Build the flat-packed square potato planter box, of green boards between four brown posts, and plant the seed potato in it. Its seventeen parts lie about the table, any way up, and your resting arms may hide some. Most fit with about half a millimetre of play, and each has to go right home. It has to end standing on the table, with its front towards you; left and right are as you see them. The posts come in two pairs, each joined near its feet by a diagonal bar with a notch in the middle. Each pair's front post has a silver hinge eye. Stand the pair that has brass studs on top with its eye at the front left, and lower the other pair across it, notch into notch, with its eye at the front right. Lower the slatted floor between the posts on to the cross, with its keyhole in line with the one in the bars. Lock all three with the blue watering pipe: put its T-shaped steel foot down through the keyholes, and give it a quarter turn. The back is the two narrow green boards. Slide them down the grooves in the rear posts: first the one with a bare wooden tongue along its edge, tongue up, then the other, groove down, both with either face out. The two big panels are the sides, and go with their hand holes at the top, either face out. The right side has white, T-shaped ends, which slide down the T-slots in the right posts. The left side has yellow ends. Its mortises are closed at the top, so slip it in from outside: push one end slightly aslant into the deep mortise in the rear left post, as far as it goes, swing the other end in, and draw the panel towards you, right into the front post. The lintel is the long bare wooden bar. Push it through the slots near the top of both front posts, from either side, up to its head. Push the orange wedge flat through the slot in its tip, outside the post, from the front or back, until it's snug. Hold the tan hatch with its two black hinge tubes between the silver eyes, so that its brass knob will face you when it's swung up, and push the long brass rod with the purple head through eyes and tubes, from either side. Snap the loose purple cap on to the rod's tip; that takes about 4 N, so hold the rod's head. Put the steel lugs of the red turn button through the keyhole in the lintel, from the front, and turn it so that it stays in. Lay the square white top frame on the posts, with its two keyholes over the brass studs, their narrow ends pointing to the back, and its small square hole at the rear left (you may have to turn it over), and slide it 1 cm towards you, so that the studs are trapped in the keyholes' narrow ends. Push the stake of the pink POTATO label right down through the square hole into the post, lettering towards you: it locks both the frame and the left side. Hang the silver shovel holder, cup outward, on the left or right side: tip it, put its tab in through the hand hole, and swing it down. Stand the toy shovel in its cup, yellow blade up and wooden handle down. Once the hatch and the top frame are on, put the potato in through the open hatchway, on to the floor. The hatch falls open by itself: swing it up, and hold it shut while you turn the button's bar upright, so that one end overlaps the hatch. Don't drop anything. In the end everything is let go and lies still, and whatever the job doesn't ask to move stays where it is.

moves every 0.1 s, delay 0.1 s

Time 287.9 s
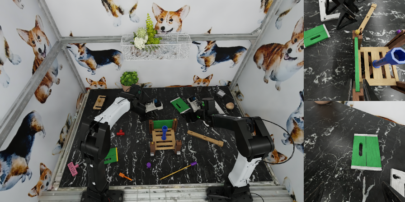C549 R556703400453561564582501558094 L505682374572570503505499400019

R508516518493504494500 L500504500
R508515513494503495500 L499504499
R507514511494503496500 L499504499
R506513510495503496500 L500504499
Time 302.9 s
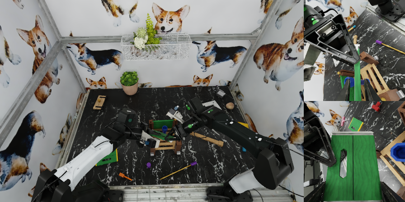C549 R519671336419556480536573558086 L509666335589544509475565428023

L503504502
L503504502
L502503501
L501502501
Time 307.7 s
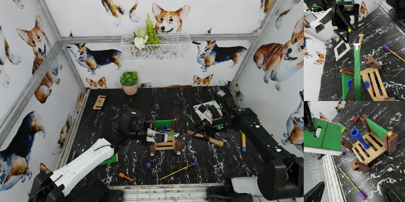C549 R553671345418557507540548578094 L514660336586545523492556418008

R529514522532497501500 L506476522492468492494
R527512527531497501500 L506477523493468492494
R526512531530497501500 L505478524493468491494
R518508524523497501500 L503482522496475492494
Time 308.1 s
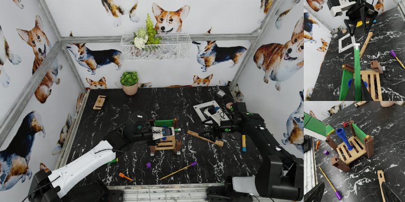C549 R563675353418552523540525588094 L518657339580546539515548413008

R514504526520498501500 L501487521496476493494
R512499530519498501500 L502488519496477493494
R514497535517499501500 L504486517497478493494
R511496527513500501500 L505486517496476492494
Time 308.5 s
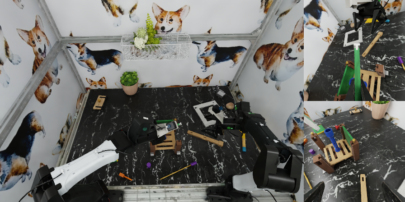C549 R568677362417546531539508592094 L520656342572547550533541415008

R506493515510499500500 L504487519494473492494
R501494505507499500500 L504489520493470492493
R500496502504499500500 L503492520492469493494
R500497501 L501495520491468493494
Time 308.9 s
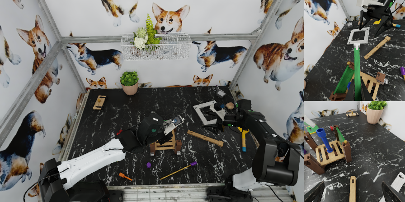C549 R570677367417543534539501592094 L524654345564548560550533420008

R500497501 L500497519491467493494
R500498501 L499499518491467493493
L499500517491467494494
L497501516492468494493
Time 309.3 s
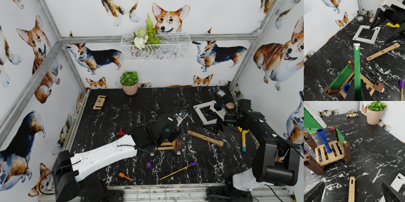C549 R570676367416543535538500592094 L528655348549552570571523433008

L497502516492468494494
L496504514492468495494
L496505514491468495493
L495507512491468496494
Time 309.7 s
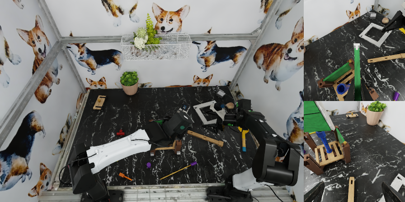C549 R570676367416542535538499592094 L532655352534558574587512452008

L494508511491468497493
L493510510492468498493
L492511509492469499494
L489514508491469500494
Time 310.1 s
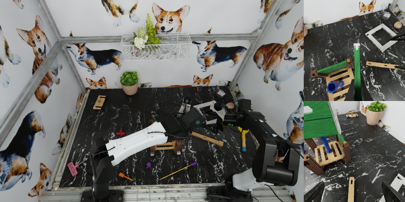C549 R570676367416542535538499592094 L537657356518565574597501475008

L487516507491469500493
L484519505494476502494
L481521502498484505493
L480520501500490506494
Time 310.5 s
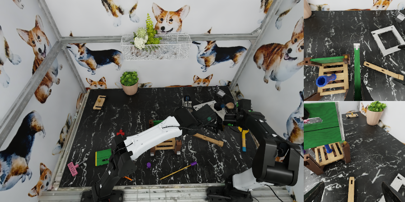C549 R570676367416542535538499592094 L539661358505572569600495498008

L485516502502493506493
L488510504504495504493
L491505505505496503493
L491505505505496503493
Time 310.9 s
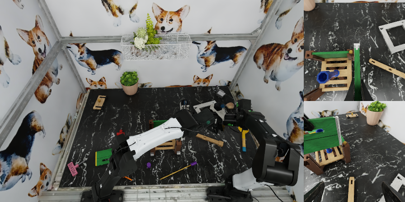C549 R570676367416542535538499592094 L537668357500575566600499502008

L492500505506496501493
L492498505506497501493
L491496505506497502493
L491490505506497501493
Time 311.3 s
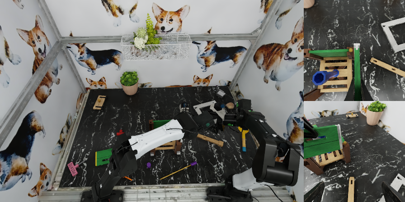C549 R570676367416542535538499592094 L537672357499575566600500502008

L491488505506497501493
L490488505506497501493
L490488504506497501494
L491488504506497501494
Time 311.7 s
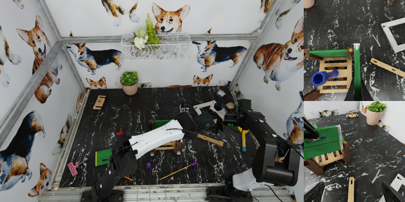C549 R570676367416542535538499592094 L537672357499575567600500503008

L493490503505498501493
L496493502503499500493
L497498501
hold
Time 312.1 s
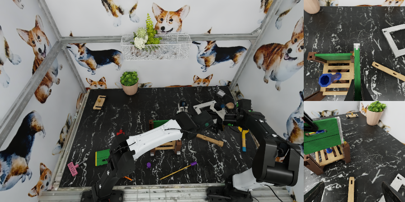C549 R570676367416542535538499592094 L535669358497571570600500505008

L500502500
hold
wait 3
L500504500
L500507501
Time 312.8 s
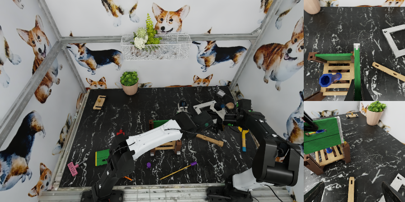C549 R570676367416542535538499592094 L535669358497571570600500505008

L500507501500500500494
L500506501500499498494
L500505502
L499503502
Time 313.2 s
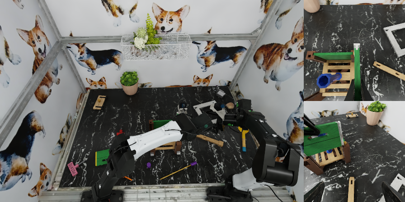C549 R570676367416542535538499592094 L535672358496571570600501505008

hold
L500498502
L500498502
L499498502
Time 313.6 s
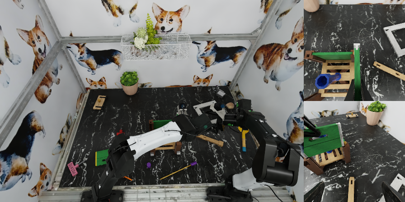C549 R570676367416542535538499592094 L535673358497571570600500505008

L499498502
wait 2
L500498501
L500498501500500498494
L500498501
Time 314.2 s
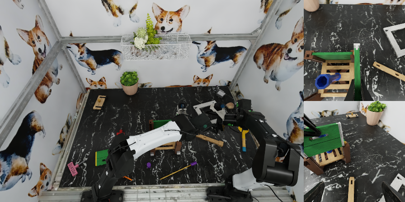C549 R570676367416542535538499592094 L535672358497571570600499505008

hold
hold
L501502500
L501502500
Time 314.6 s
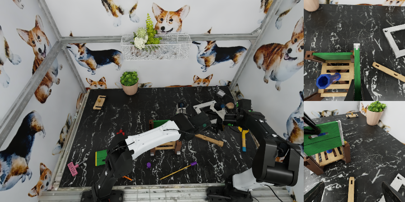C549 R570676367416542535538499592094 L534671358498571570600497505008

L501502500
hold
hold
hold
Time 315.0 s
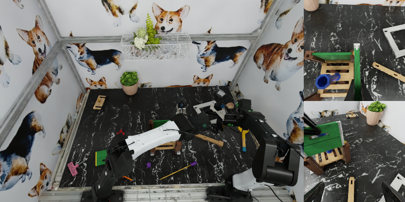C549 R570676367416542535538499592094 L534672359498571570600497505008

hold
L501503500
L501505500
L501507500500499501494
L501508500
L501506500
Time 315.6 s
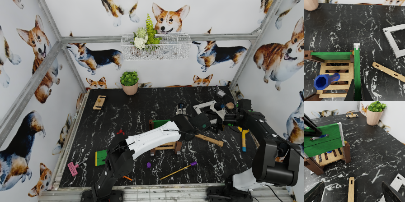C549 R570676367416542535538499592094 L534673359498571570600497505008

L501506500
L501506500
L501506500
L501506500
L501506500
L500506500
L500505500
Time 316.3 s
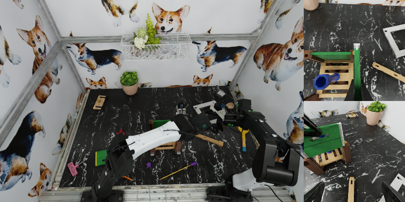C549 R570676367416542535538499592094 L534673359498571570600497506008

L500505500
L501505500
L501505500
L500505500
L500504500
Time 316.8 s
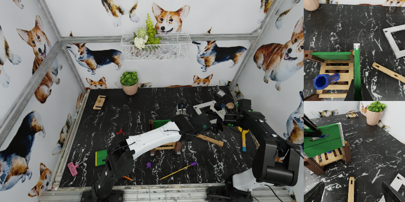C549 R570676367416542535538499592094 L535673359498571571600497506008

L500504500
L500504500
L500504500
L500504499
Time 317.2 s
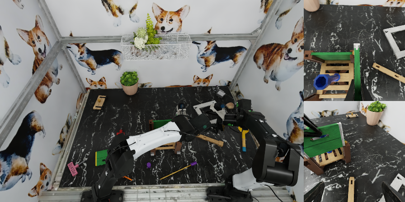C549 R570676367416542535538499592094 L535673359497570571600497506008

L500504499
L500504499
L500504499
L500504499
L500503499
L500503499
L500503499
L500503499
L500502500
L500502501498499500494
L501501501
L501501502
L501501500
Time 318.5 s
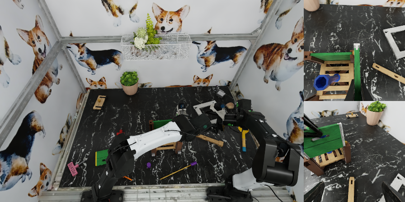C549 R570676367416542535538499592094 L535673359497570571600497507008

L501501497
L499501498
L498501498
L498501499
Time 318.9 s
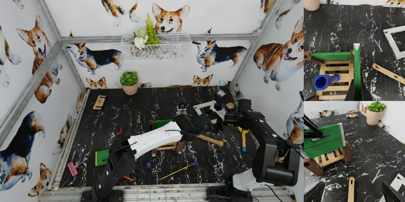C549 R570676367416542535538499592094 L535673359497570571600497507008

L497501501
L498503500
L500505499
L499505499
L499505499
L499505499
L499505499
L499505499
L499505499
L499505499
L499505499
L499505499
L499505499
L499505499
L499505499
L499505499
L500504499
L500503498498499501494
L501502498497498501493
L501501498497498501493
L501501497497498502494
L501500497497498501493
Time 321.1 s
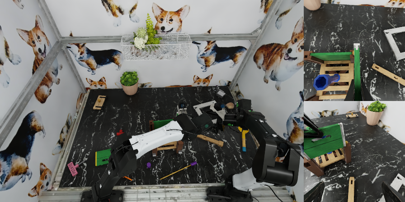C549 R570676367416542535538499592094 L536673359495571571600497510008

L501501496497498501493
L501501496498498501494
L500504496
L500507496
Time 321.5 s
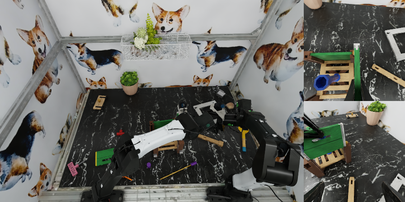C549 R570676367416542535538499592094 L536673360493571570599497512008

L500507496
L500510497
L499513497
L499513498497501501494
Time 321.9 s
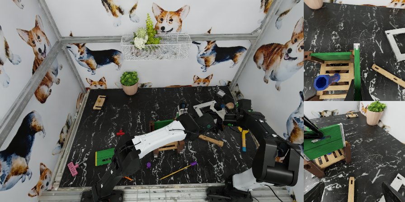C549 R570676367416542535538499592094 L536674359493571570599497513008

L499508498
L500501498
L499500498
L499500498
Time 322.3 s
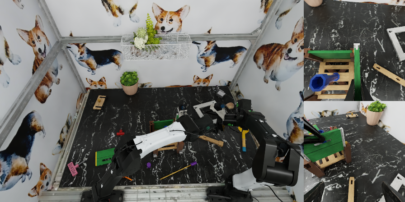C549 R570676367416542535538499592094 L536676359492571570599498513008

L499500498
L499499498
hold
L499499498
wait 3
L500507499
L501516499
L501525499
L502533499499500500494
L503535500
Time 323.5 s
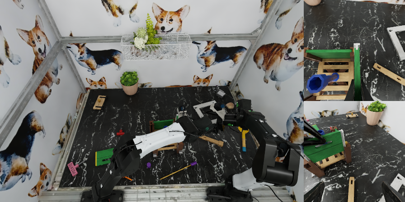C549 R570676367416542535538499592094 L536680359493572569599498512008

L502528501
L503525501
L503517501
L503514501503498500493
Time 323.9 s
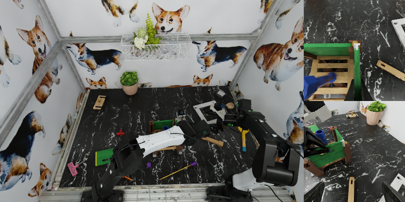C549 R570676367416542535538499592094 L536688359493573568599498511008

L502514501503498500493
L502516501503498500493
L502517501503498500493
L502516501503498500494
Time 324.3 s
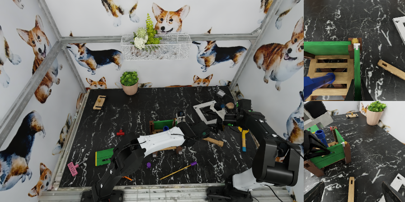C549 R570676367416542535538499592094 L536691359493573568599499511008

L502514502503498500494
L502509502504498499494
L502502502505498499493
L502503501504498499493
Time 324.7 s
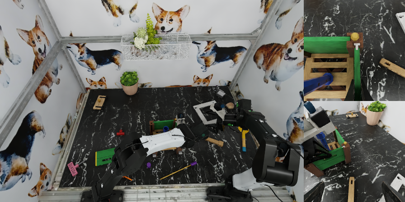C549 R570676367416542535538499592094 L536695359493574567599499511008

L502503501504498499493
L502503501504498499493
L502503501504498499493
L502503501504498499493
L502503501504498499493
L502502501504498499493
L502503501504498499493
L502502501504498499494
L502503501504498499494
L502503501504498499493
L502503501504498499493
L501501500503499499493
L501499500501500500494
L501499500501500500514
L501499500502500500511
L501499500502499500509
L499494502505499501500
L499494502505498501500
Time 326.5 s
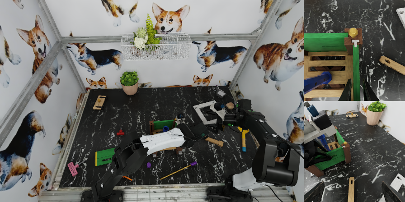C549 R570676367416542535538499592094 L537696358495577564600499510019

L499494502505498500500
L499494502505498501500
L499494503505498501500
L499494502504499501500
L499495502504499500500
L500495502
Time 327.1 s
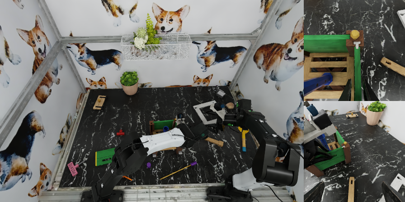C549 R570676367416542535538499592094 L536696359493575566599500511019

L500496501
L502495501
L503496501
L503496500
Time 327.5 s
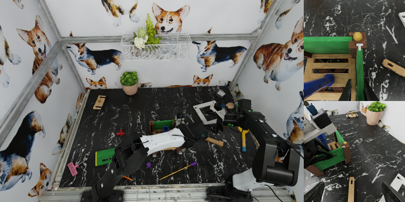C549 R570676367416542535538499592094 L535696359492574567599501512019

L502497500
L501497500
L501497499
L501497499
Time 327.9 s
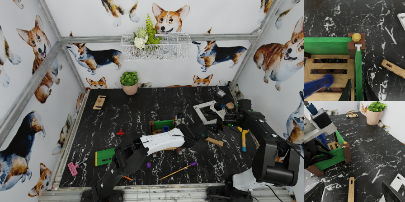C549 R570676367416542535538499592094 L536696359492574567599500512019

L500497499
L500498499
L500497499
L500497500
L500497500
L500497500
L500498500
L500498500
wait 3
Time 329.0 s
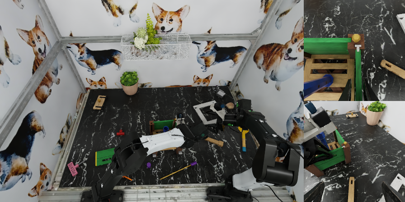C549 R570676367416542535538499592094 L536695359493573568599499512019

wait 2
L501490490
L502480480
L503465468
L504453463
L494445462499502501524
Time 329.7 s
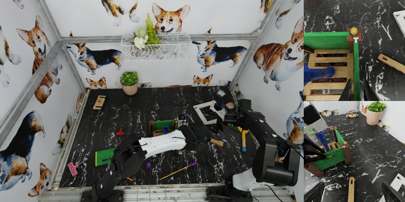C549 R570676367416542535538499592094 L538690353494574567600499509019

L481443463497504504524
L463457470495508507524
L456471477493512509512
L459488484492512509506
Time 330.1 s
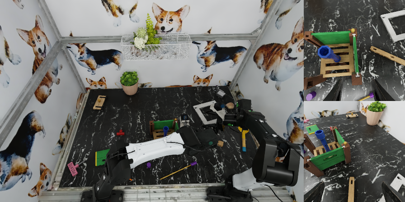C549 R570676367416542535538499592094 L535672341500575566600497502050

L461502488491515511511
L462511491490518511511
L470513494491516509506
L472510496491517507507
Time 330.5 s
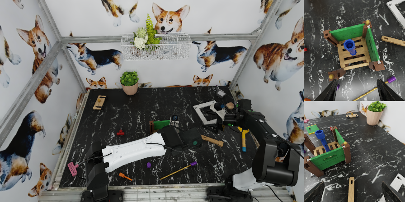C549 R570676367416542535538499592094 L520670336501580560599507489064

L473509497492519505507
L476512497492517505500
L474513497492518505500
L475514498492520505500
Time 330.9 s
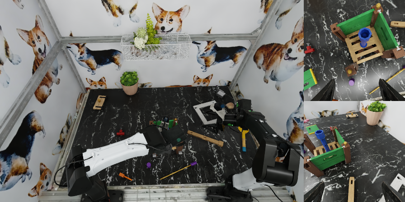C549 R570676367416542535538499592094 L508672334505585553596511473070

L478515499492517505500
L475515499492518505511
L475516499492520505511
L476517498492518505506
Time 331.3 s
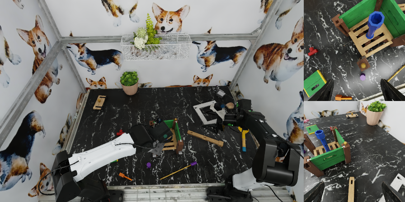C549 R570676367416542535538499592094 L498676334507589546590514458078

L475517499492519505508
L475518499491521504508
L476518499492519504500
L475518499491520504500
